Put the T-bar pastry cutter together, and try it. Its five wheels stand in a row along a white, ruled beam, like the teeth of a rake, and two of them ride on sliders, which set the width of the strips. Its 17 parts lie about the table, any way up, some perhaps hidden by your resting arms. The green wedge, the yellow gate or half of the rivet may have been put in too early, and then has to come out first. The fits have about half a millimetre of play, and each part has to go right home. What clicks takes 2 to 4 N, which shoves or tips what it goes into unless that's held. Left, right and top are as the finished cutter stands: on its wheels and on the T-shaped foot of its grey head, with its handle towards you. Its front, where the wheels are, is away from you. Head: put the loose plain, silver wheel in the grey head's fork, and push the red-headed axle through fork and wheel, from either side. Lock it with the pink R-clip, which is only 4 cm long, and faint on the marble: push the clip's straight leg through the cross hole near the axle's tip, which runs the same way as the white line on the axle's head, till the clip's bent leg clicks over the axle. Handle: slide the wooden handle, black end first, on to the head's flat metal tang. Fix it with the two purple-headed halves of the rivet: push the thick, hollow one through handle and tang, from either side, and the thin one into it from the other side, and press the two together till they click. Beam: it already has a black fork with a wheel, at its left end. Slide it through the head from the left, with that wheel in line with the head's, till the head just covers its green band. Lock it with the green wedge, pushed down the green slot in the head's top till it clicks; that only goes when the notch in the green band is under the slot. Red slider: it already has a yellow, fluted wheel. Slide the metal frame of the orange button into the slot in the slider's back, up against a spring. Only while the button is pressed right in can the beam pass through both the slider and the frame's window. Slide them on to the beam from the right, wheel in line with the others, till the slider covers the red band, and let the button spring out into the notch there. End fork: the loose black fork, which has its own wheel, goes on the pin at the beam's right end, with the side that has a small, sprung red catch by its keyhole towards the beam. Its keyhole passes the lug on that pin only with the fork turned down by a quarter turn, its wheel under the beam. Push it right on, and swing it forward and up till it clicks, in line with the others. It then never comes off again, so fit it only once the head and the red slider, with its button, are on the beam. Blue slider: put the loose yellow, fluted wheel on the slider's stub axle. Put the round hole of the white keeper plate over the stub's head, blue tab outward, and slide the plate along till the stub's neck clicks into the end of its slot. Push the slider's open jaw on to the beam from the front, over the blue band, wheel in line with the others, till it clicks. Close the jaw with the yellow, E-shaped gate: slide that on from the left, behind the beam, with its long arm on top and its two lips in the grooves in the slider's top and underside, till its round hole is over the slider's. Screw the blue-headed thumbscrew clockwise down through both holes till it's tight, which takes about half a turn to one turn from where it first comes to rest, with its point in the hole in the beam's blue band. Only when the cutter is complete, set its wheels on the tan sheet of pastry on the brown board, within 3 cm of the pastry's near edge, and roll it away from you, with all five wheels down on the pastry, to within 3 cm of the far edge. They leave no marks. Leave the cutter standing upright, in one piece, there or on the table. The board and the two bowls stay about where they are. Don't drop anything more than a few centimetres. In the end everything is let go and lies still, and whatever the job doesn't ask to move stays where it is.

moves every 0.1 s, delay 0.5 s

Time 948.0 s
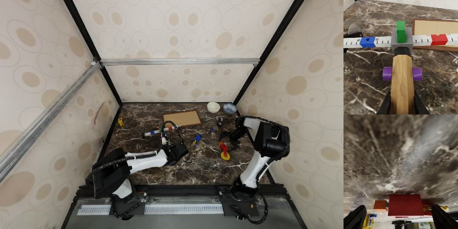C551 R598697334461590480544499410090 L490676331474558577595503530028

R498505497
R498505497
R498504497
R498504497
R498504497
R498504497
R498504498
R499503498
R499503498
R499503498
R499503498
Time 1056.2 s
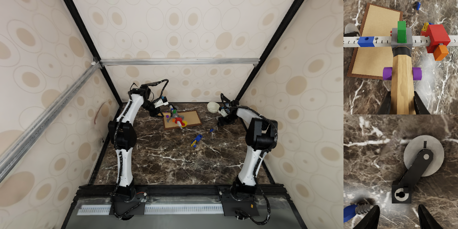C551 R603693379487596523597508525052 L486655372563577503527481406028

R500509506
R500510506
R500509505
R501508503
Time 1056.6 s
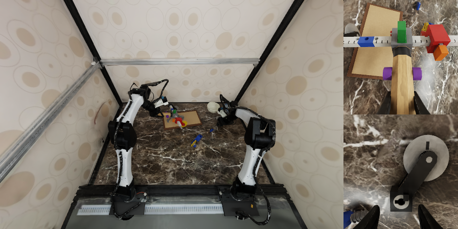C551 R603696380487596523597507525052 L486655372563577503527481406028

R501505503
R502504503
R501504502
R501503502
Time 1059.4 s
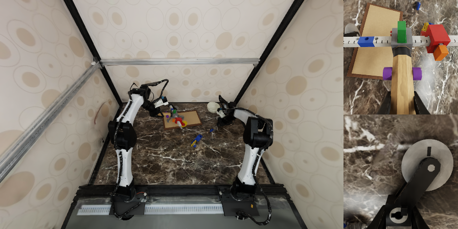C551 R603699382488596524597506524030 L486655372563577503527481406028

R501475502
R501472503
R501469503503500499490
R501473502503500499490
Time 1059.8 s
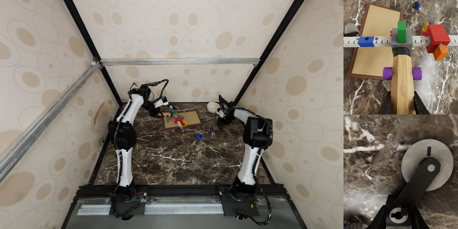C551 R602698382487597522597507524030 L486655372563577503527481406028

R501478502504500499490
R501480502504500499490
R501480504505500499490
R501480504505500499490
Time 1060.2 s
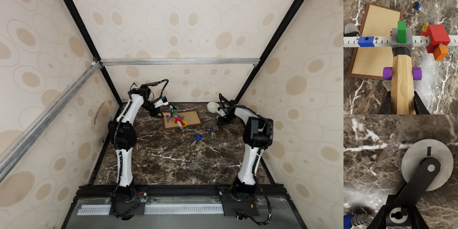C551 R602694382487597521597508524030 L486655372563577503527481406028

R501480505506500499490
R501480506506500499490
R502480506506500499490
R501480505506500499490
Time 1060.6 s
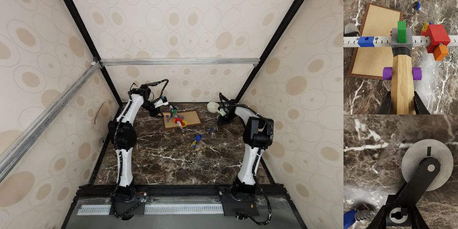C551 R602694381487597519597508523030 L486655372563577503527481406028

R502480505506500499490
R501480505506500499490
R501480505505500499490
R501480505505500499490
R500500500500500500490
R500500500
hold
R500498501
R500498501
hold
R500499500500500500490
R500500499
hold
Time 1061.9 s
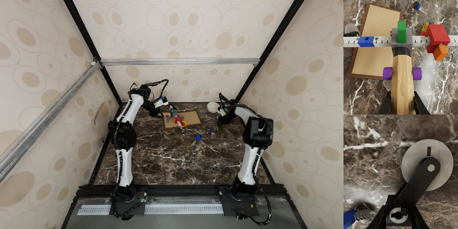C551 R602694381487597518597508523030 L486655372563577503527481406028

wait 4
R495495501500503503490 L500500498501498499490
R489492501500507506490 L501501497501496499490
R480485502499512511490 L503499493503492497490
R471478503499516515490 L504490494507489496490
R465471504499519518490 L506483494511486495490
R463467504498521519490 L508480499514484494490
R463463502497521520490 L509484501514481493490
R464459501497521520490 L512488502514480493490
R464456499496521521490 L513490503515478493490
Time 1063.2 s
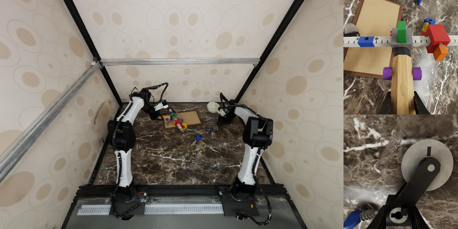C551 R599694380483597517598515514030 L485662367563578502533475409028

R463453498496521521490 L512488505516477493490
R463450497495521521490 L511485507518475492490
R462449496494520520490 L510481510519473491490
R463449495493519520490 L510480511521472491490
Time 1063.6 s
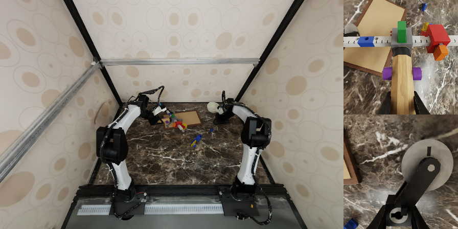C551 R589690380471594516595530493030 L485662360565575516547477415028

R463450493492519520490 L509478513521471491490
R464451490490518520490 L508476514522469491490
R464451488489518520490 L507473515523468490490
R464450488488517520490 L505471516524467490490
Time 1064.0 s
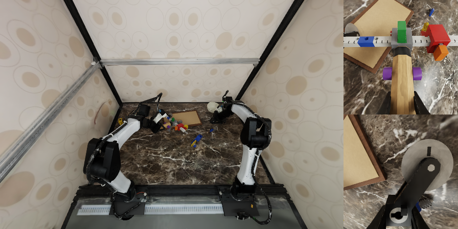C551 R580682379459590515585544470030 L488667352562572531563477426028

R464449486487517520490 L504468517525466489490
R464448485486516519490 L501467517525464488490
R465449483486515519490 L500467516525463487490
R465449482485514518490 L498465515525462486490
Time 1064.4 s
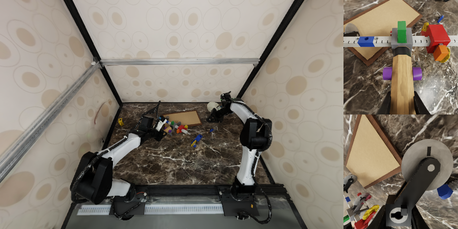C551 R570675376447584512570551450030 L491672344556568547577479440028

R465449480483514518490 L496464514525461486490
R465450479482513518490 L494461514526459485490
R464450477481512518490 L493461513526458484490
R463452476481511517490 L492463511525458483490
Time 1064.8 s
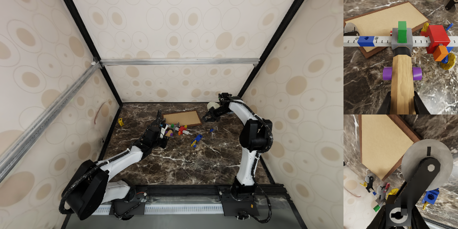C551 R560666373437577508552550431030 L494675338546563563587481455028

R463454476482510516490 L489468509524459484490
R471459481487508513490 L485469510521464486490
R474467484490506510490 L483469511520468487490
R477476488493505508490 L483468512519472488490
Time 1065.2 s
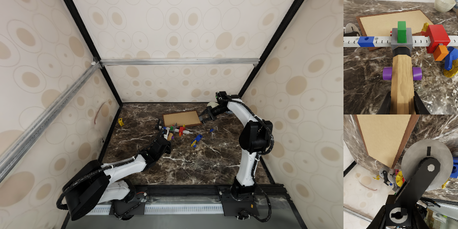C551 R550658368428569503536541416030 L498677334532556577595482474028

R477482489495503507490 L485468512518475490490
R479483490497502507490 L488469511517478492490
R483481492499502507490 L489470510516480493490
R486479494501502506490 L490470510516481493490
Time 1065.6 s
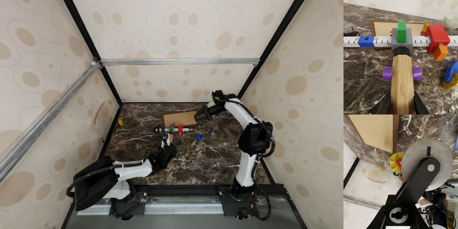C551 R541651363422562498525529407030 L499677332518548586597478492028

R491479495502501506490 L490469511515482494490
R490480495503500505490 L490469512515483494490
R490483495503500505490 L490469512515484495490
R489484494504499505490 L490471511514485496490
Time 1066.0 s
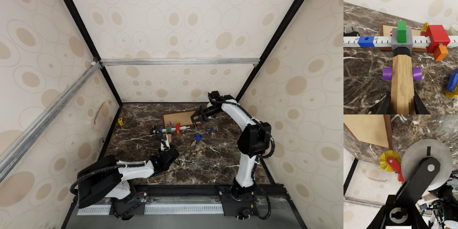C551 R535652360420560495521521405030 L498677331512545589597475500028

R489484494504499504490 L490471511514486497490
R492482495504499504490 L491471511514486497490
R495481496504499504490 L491471511514486497490
R498482497504500504490 L491471511514486497490
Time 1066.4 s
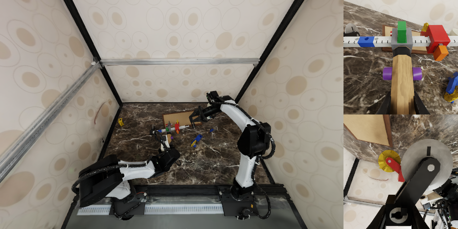C551 R533651360420559496519520404030 L498676331510543590596472503028

R498482497505500504490 L491471511514486497490
R498482497505499504490 L491471511514486497490
R498482496505499504490 L490473510513487497490
R498481496504499504490 L487477508512487498490
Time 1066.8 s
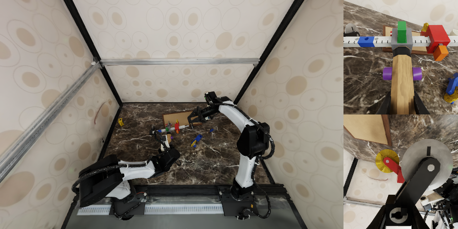C551 R530652359419559495520520404030 L498676331510543590596472503028

R498481496504499504490 L485483506509488500490
R498482495504499504490 L485486505508489501490
R498482495504499504490 L485487506507489501490
R498482495504499504490 L485487506507489501490
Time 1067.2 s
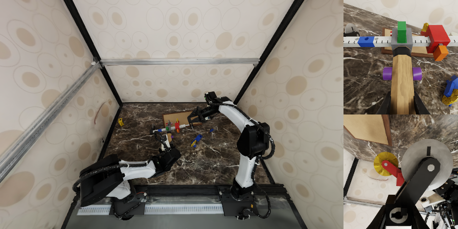C551 R530652360419559496519520404030 L499673332509539591595469504028

R499482495504499504490 L485488506507489501490
R499482494503499503490 L485488505507489501490
R499484494503499503490 L484489505507490501490
R498487495502499503490 L484489505507490501490
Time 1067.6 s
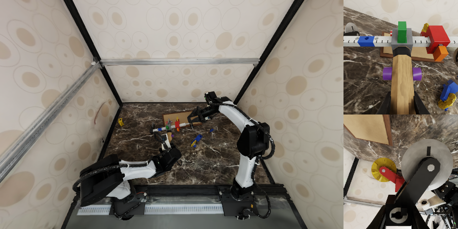C551 R530652360419559496519521404030 L499672333509538592595469504028

R498488496501499503490 L484489505507490501490
R498489495501499503490 L484490505507490502490
R498489495501499503490 L484490505507490502490
R498489495501499503490 L484490505507490502490
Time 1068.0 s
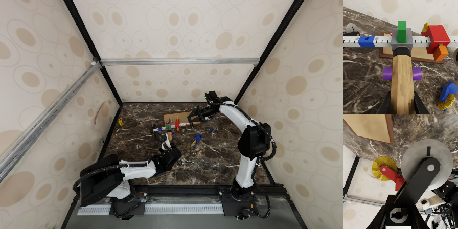C551 R530650360419558497519523404030 L500672333509537592595468504028

R498489495501499503490 L484490505507490502490
R498489495501499503490 L483490505506490502490
R499490495 L483491505506490502490
R499493496 L483491504506490502490
R499496498 L483491504506490502490
L483491504506490502490
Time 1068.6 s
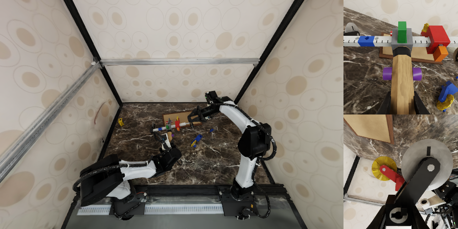C551 R530650360419558498519523405030 L500672333509537593594467504028

L483491504506490502490
L483491504506490502490
L484492504506490502490
L486493503505492502490
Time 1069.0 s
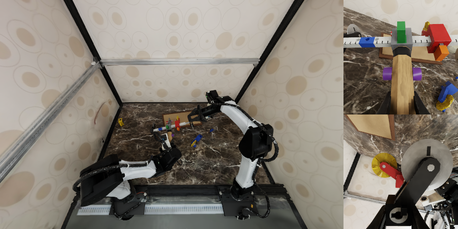C551 R530647359418557498519525405030 L500671333509537593594467504028

L489495502504494502490
L491497502503495502490
L491498501502495502490
L492498501502496502490
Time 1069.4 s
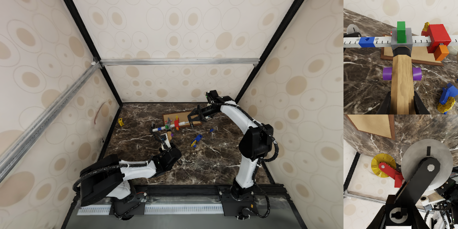C551 R530647359417556498519524405030 L498671333506535594594468506028

L492499501502496502490
L492499501502496502490
L492499501502496502490
L492499501501496503490
